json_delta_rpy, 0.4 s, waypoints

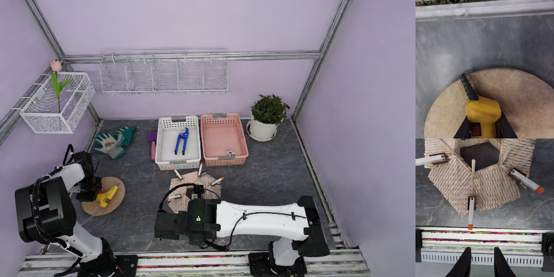R 79 -22 190, 35 5 -94, 0 -100 -5, 28. L 262 442 24, 3 28 -96, 100 -6 1, 29. Camera -136 -53 874, 64 -1 -77, -2 -100 0

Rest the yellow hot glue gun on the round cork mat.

{"right": {"position": {"x": -1.3, "y": -42.4, "z": 12.4}, "rotation": {"roll": -2.6, "pitch": 0.2, "yaw": -1.0}}, "left": {"position": {"x": -0.9, "y": 0.0, "z": -3.8}, "rotation": {"roll": -0.2, "pitch": 0.8, "yaw": -0.5}, "grip": 0.49}}
